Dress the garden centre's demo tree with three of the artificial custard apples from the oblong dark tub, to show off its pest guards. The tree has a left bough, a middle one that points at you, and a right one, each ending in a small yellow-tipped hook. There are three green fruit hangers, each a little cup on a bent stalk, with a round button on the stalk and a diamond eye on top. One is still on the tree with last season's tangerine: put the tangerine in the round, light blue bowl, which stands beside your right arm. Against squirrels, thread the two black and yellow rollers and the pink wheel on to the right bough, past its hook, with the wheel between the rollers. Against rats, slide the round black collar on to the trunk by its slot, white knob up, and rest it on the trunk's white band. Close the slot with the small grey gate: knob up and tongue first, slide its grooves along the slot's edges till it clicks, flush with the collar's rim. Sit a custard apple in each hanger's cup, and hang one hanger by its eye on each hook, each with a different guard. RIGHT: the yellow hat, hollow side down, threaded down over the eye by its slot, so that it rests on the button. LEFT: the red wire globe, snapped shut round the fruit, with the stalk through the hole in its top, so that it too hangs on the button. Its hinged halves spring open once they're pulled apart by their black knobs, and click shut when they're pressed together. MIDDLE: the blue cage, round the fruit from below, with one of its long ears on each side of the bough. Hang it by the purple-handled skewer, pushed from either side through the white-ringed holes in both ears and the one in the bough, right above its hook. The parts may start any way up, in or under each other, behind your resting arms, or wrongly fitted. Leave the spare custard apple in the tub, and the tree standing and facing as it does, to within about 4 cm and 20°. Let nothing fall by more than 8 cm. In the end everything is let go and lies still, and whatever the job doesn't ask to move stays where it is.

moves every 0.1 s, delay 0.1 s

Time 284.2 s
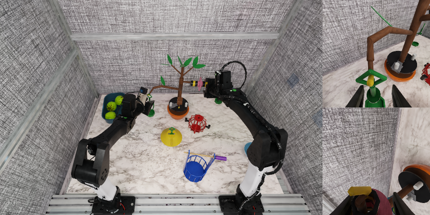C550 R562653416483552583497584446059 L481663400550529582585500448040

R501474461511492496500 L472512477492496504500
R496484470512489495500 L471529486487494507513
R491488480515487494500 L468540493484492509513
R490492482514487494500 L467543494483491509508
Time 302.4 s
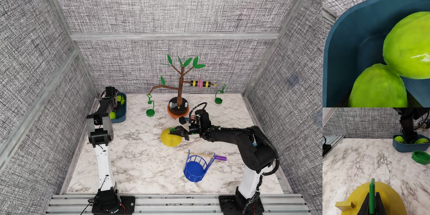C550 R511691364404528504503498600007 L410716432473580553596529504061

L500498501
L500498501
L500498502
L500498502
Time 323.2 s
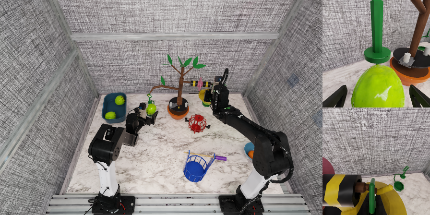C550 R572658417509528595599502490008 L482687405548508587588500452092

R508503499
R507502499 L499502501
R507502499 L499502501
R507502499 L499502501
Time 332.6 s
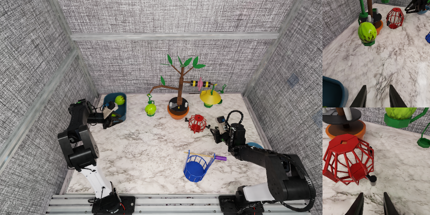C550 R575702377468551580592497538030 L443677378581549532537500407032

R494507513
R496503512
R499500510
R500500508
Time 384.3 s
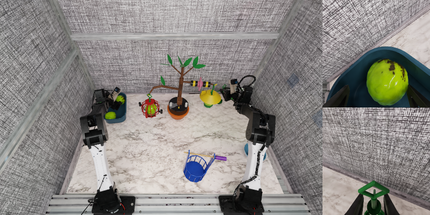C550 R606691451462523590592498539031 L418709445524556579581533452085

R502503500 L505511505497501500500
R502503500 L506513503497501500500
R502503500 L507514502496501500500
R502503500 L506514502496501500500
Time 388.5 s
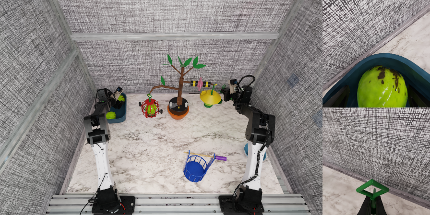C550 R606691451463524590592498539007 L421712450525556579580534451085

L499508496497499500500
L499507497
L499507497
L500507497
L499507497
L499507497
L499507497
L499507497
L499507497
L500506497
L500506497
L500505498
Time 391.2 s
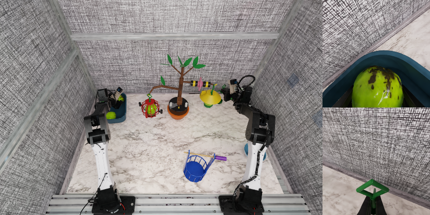C550 R606691451463524590592498539007 L420713449524557578581533451063

L501503498499500500489
L501503499499500500489
L501503499499500500494
L501503499499500500494
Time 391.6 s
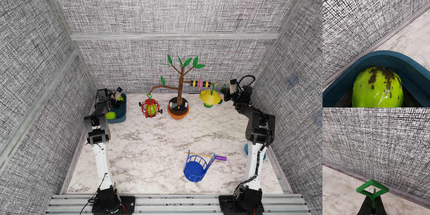C550 R606691451463524590592498539007 L420713449524557578581533451061

L501503499499500500494
L501503499499500500504
L501503499
L500503499
L501503499
L501502499
L501503499
L501503498
L500503498
L500503499
L501502499
L501503498
L501503498
L500503498
L501503498
L501503498
L500502498
L501503498
L501503498
L501502498
L501502498
L501502498
L500503498
L500502498
L501503498
R502488497 L500493497
R503477495 L500484496
R505470482500501500493 L500476494
R507464469500502500493 L500468492
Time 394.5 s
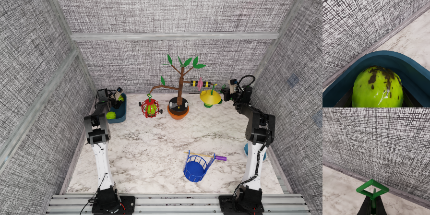C550 R606691451463525589592498539008 L420713449524557578580533451062

R510459461500503500493 L500463492
R512454458502504499493 L500454491
R512452458505505499493 L499445491504500500500
R510453456506505499493 L498437490506500501500
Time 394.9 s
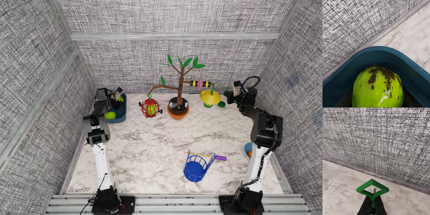C550 R609688440465530589593501536008 L421713446525562574581529449062

R507458469507504499493 L497438496508500501500
R506457470508504498493 L497437493510500500500
R504457466508505498493 L498441487510500499500
R504458457507506499493 L500442480509500497500
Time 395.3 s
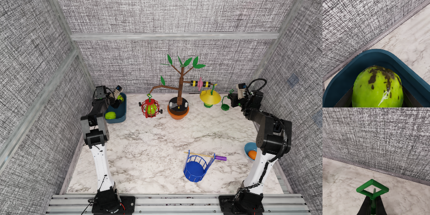C550 R610684428469531590595501532008 L422706440525564572581527448062

R504457468508505498493 L501442490511501498500
R503456469509505498493 L501439490514501496500
R500460465508506499493 L502442484514500494500
R497464456506507499493 L504446475513500492500
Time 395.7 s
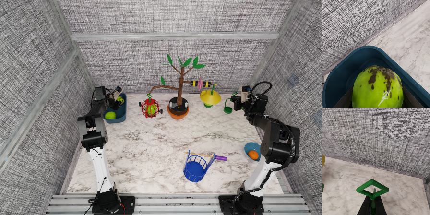C550 R611679418473530591596500528008 L424702434527564572581525448062

R499465467507505499493 L500446487514500494500
R498463468507506499493 L500442489516500494500
R496468465506507500493 L502443486516500494500
R492472455504508501493 L505447476515499492500
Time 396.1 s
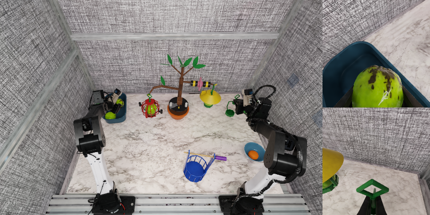C550 R609674406478529593597498523008 L427699424530561573584520449062

R494472466505506501493 L502447486515500494500
R490473468504506501493 L502445488516500494500
R485478466503506501493 L502446486516500493500
R478482458501506501493 L505450476514500492500
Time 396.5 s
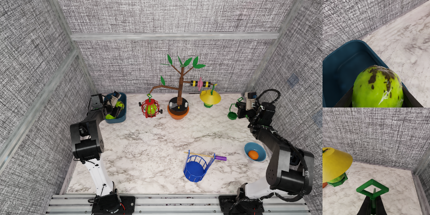C550 R607668396484527595598497517008 L429695415533558575585516450062

R483481468502505501493 L503451485514500494500
R482480471502506501493 L504450486515501494500
R479485470500507502493 L506452484515502494500
R472488464499507502493 L509455475513502492500
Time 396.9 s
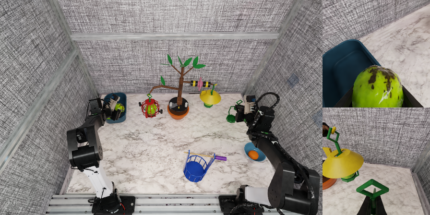C550 R600664388488527596599496514008 L432692407536554576587512451062

R481488471500506502493 L506456484513502494500
R482489474500507502493 L509455485514503494500
R479493475499508503493 L511458483514503494500
R469493470499508503493 L515461475513504493500
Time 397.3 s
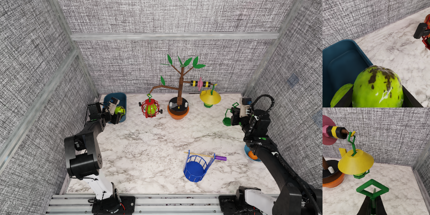C550 R592660381490527596599496512008 L435689400539550577587508451062

R481491476500507502493 L511461484513503495500
R485490477500509502493 L513460486514505495500
R484492478499510502493 L516463485514506494500
R472489474500509503493 L522467477513507493500
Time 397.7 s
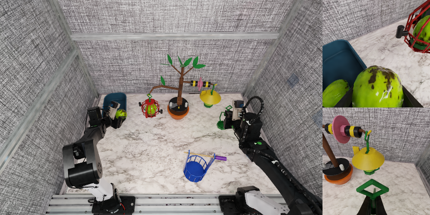C550 R580660375492531595599496509008 L439688391544546577586504449062

R484484479502508503493 L516466485512506495500
R488480482504511503493 L518464486513506495500
R485478483504512503493 L522466485514508495500
R473477480504510504493 L528471477513509494500
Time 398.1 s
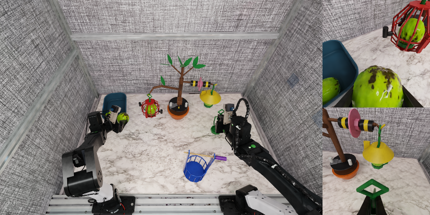C550 R570660369495533594600495507008 L444687384549541577584500446062

R471479483504511504493 L530471476513510494500
R475484487504513504493 L531469477514511494500
R476488488503513504493 L530469479514511494500
R476488490504513504493 L530470478514511494500
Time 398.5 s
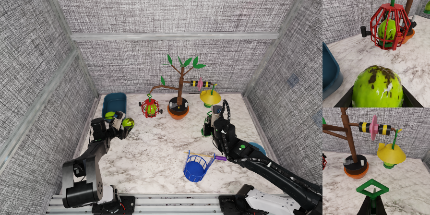C550 R556657365497533594600494506008 L453687376557537573580497440062

R475486492505513505493 L530471477513510494500
R475485493505512505493 L529472477513510494500
R474486494505512505493 L520471486513507495500
R473487495505511505493 L510472496512505496500
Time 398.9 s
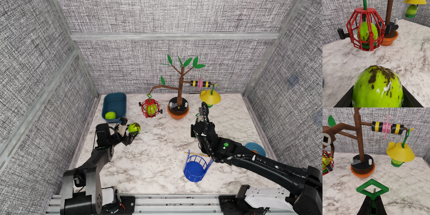C550 R543657363502533594600493500008 L462687368565532569574495433062

R474487495505510505493 L503472502511503497500
R473491496505510505493 L502473503510502498500
R472492498505510505493 L501476502509502499500
R477492499505509505493 L501477502509502499500
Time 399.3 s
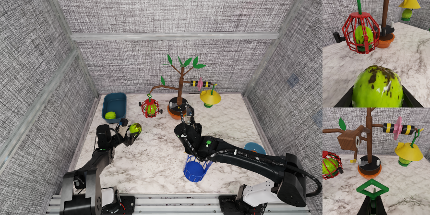C550 R530658363507531595600494495008 L463686367566529569573495432062

R479496502505509504493 L501477502509502499500
R483498505506508504493 L501477502509502499500
R487497506506507504493 L501477502509502499500
R491497508506506504493 L501477502509502499500
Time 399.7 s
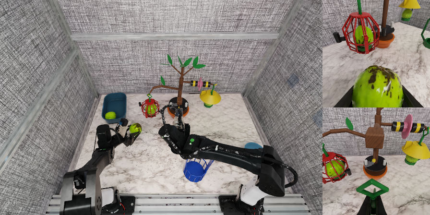C550 R519662366512530595599493490008 L463686367566529569573495432062

R494492509506505506493 L501477502509502499500
R494489510507505507493 L501479502508502499500
R498488510507505507493 L501483502506501500500
R502487509506504506493 L500489502504501500500
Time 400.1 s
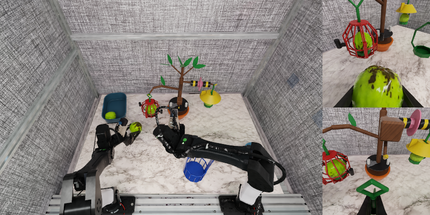C550 R515664368513529595599494489008 L464683367568525569572497430062

R507485509505504505493 L500492502
R510484510505504504493 L499493503
R511485510504503504493 L499493503
R510486509504502503493 L499493503
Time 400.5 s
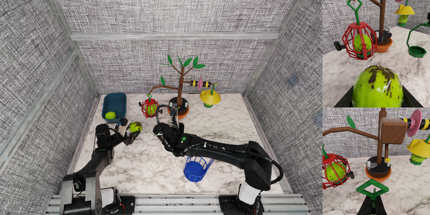C550 R516664371514527595599496487008 L464682367569524569571498430062

R509488507503502503493 L499494503
R507490504503501503493 L499494503
R505491501502501503493 L499494503
R504492500502501503493 L499494503
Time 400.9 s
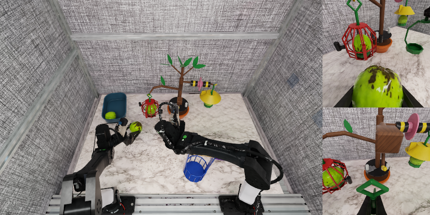C550 R517663373515526595599497485008 L464682367569524569571498430062

R505493500501501503493 L499494503
R505493500501501503493 L499494503
R505493500501501503493 L499494503
R505493500 L499494503
R505493499 L499494503
R504493499 L499496502
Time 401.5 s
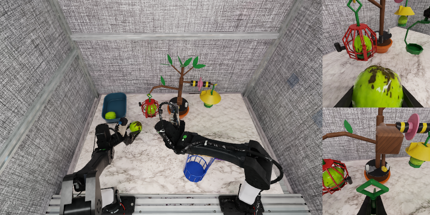C550 R517663373515526595599497485008 L464681367569523569571499430062

R504493499 L500498501
R504493499
R504493499
R504493499
R503493498
R503493498
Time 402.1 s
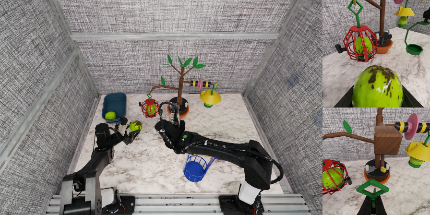C550 R517663373515526595599498485008 L464680367569523569571499430062

R503493498
R503493498
R503493498
R503493499
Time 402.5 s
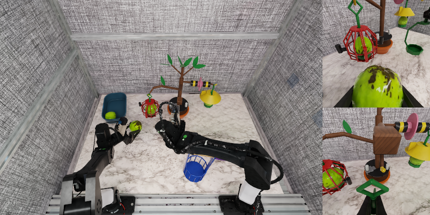C550 R517662373515526595599498485008 L464680367569523569571499430062

R502495499
R502495499
R502495499
R502495499
R502495499
R502495499
R502495499
R502497499
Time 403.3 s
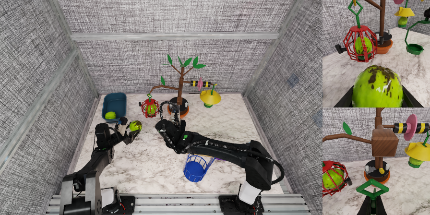C550 R518661373515526596599499485008 L464680367569523569571499430062

hold
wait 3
R502502503
R504502505
R505502507
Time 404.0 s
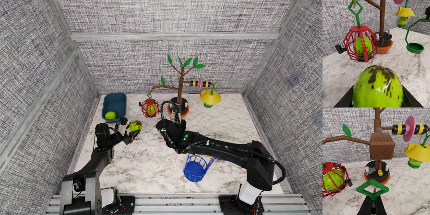C550 R518661373515525596599500484008 L464680367569523569571499430062

R505502507
R503500507
R502499507
R500499505
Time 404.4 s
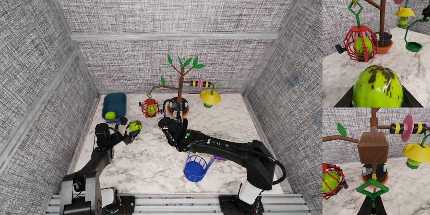C550 R521661376516526595599499483008 L464680367568523569571499430062

R499500503
R498500501
R498499501
R498499501
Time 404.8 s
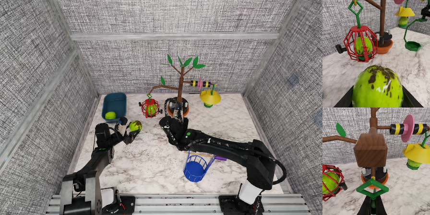C550 R521661376516526595599499484008 L464680367568523569571499430062

R498499501
R498499500
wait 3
R498499500
hold
R500499503
R501498506
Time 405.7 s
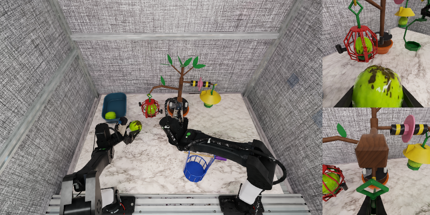C550 R521661377515526595599500484008 L464680367568523569571499430062

R502499508
R503500509
R501502508
R499505508
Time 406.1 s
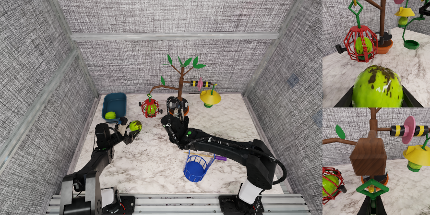C550 R522661379515525596599500484008 L464680367568523569571499430062

R498508507
R498512506
R499512506
R500514506
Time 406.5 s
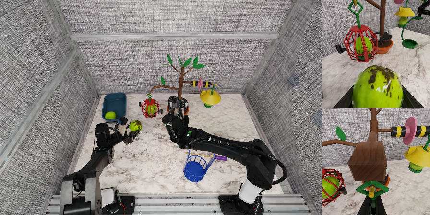C550 R522661380514525596599501485008 L464680367568523569571499430062

R499516506
R499516506
R499515505
R499514505
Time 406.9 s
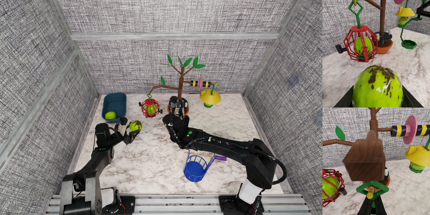C550 R522661380514524596599502485008 L464680367568523569571499430062

R499514505499500497493
R499514505499500497493
R499514504499501497493
R498512504
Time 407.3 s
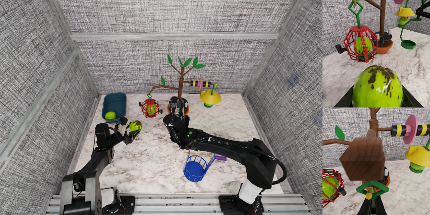C550 R522662380514524596599502486008 L464680367568523569571499430062

R498512504
R498512504
R498512504
R498512504
R498512504
R498511503
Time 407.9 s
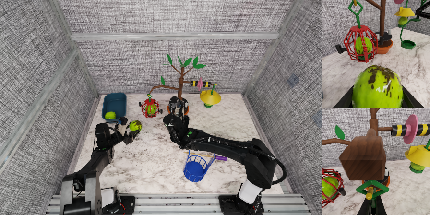C550 R522663381514524596599501485008 L464680367568523569571499430062

R499507502
hold
hold
hold
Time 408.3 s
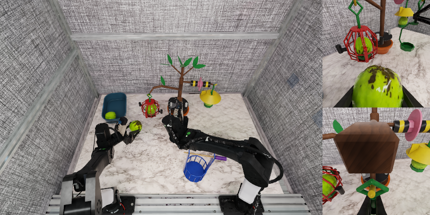C550 R522665381514525596599500485008 L464680367568523569571499430062

R500500500500500500533
R500500500500500500533
R500500500500500500524
hold
hold
